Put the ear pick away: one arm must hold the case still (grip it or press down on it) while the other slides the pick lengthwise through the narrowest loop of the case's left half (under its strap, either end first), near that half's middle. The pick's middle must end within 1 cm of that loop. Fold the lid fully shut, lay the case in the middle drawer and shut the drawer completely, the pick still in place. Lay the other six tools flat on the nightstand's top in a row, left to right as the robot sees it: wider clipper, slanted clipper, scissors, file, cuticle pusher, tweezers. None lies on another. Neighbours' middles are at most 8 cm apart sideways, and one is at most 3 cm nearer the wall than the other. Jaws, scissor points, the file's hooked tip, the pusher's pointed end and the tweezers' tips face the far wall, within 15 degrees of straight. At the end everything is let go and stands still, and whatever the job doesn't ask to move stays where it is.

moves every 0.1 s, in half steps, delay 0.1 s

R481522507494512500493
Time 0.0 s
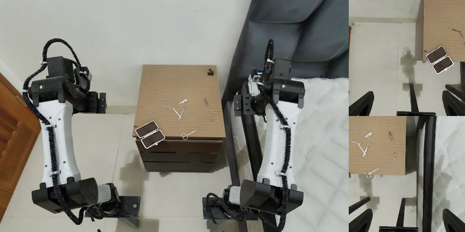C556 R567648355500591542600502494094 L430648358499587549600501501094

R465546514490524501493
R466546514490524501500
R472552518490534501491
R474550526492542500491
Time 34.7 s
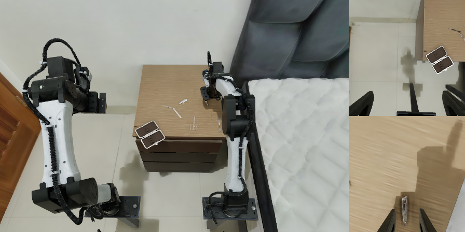C556 R545714422490593536598502522031 L430648358499587549600501501094

R499540488494502500500
R498542486494502500500
R498544486493502498500
R498548486493502498500
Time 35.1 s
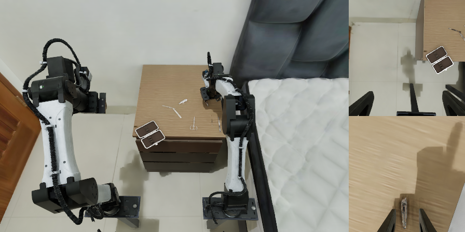C556 R545716422490592537598502522031 L430648358499587549600501501094

R499548488493502498500
R499544488493502498500
R500540485491502498500
R500536485491502498500
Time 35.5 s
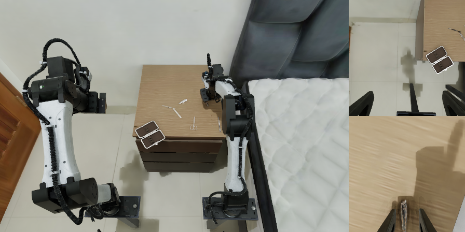C556 R545717422490592538598502522031 L430648358499587549600501501094

R500534485491502498500
R500534485491502498500
R500532485491502498500
R500530485493502498500
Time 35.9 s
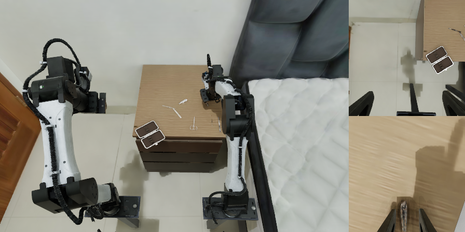C556 R545719422490592537598502522031 L430648358499587549600501501094

R499520488
R500508494
R501506496
R500506494
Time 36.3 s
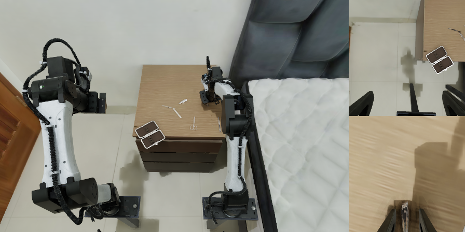C556 R544721421490593535598502521031 L430648358499587549600501501094

R500506494
R500506494
R500506494
R500506494
R500506494
R500506494
R500506494
R500506494498500499469
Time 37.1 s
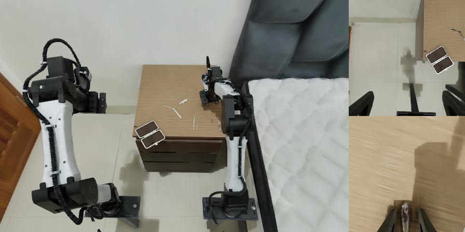C556 R544721421490593536598502521031 L430648358499587549600501501094

R500506494496500499469
R504506493496500499488
R508506491496502499493
R506506492496502499493
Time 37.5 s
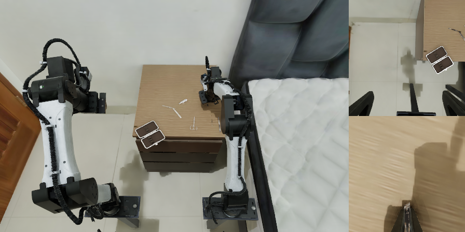C556 R543721421490593536598502521008 L430648358499587549600501501094

R506506492496502501493
R506482492
R506458492
R501442496
R501430496
R499420504
R499414517509500502493
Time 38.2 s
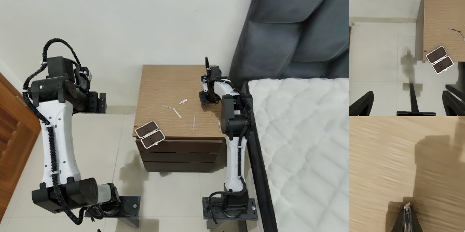C556 R544721418490595529598503521008 L430648358499587549600501501094

R497414526515500502493
R497420532519500501493
R498428530519500501493
R499428532519500501493
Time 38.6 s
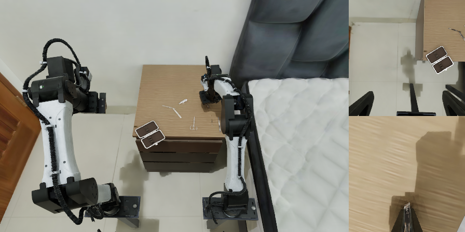C556 R544719416491596526598504521008 L430648358499587549600501501094

R481414512520506503493
R462402492521512502493
R466404491520512503493
R450414477520514503493
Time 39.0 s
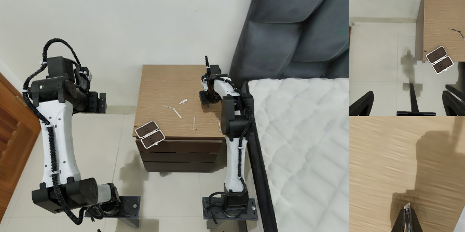C556 R542716414492596526598503518008 L430648358499587549600501501094

R446432472519518501493
R443450454515524500493
R454450476517520501493
R454446486524520504493
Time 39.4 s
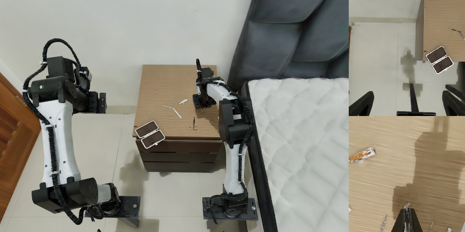C556 R534713404496597525599501511008 L430648358499587549600501501094

R454448484526522503493
R447452469524526504493
R452450485524520504493
R452456491524518505493
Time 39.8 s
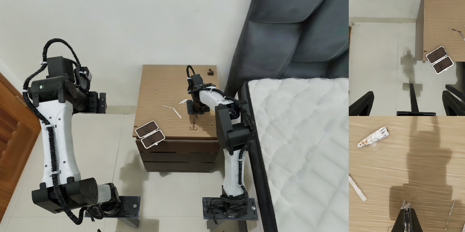C556 R527713395500597525600499503008 L430648358499587549600501501094

R461462495523518506493
R464468492523518506493
R465466495523516506493
R468460503523512506493
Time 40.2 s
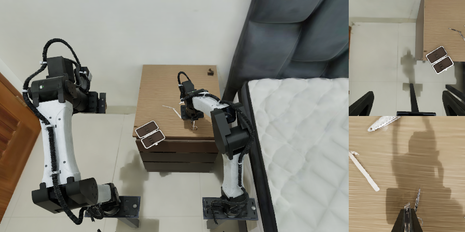C556 R521715389503596526600498496008 L430648358499587549600501501094

R474462512523510506493
R480464518523506506493
R484468517521504507493
R482470518521504507493
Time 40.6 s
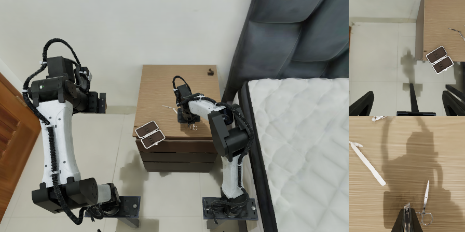C556 R518716386504596527600498493008 L430648358499587549600501501094

R480468518521502507493
R478468519521502507493
R481468520519502507493
R484464523519502507493
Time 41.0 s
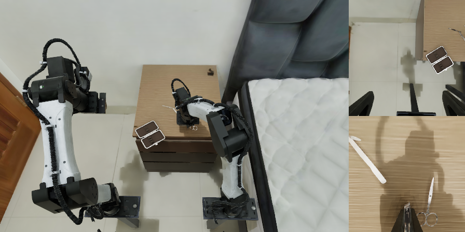C556 R517718385504596528600498492008 L430648358499587549600501501094

R486462525519502507493
R488462524518500505493
R488462522518500505493
R488462522518500505493
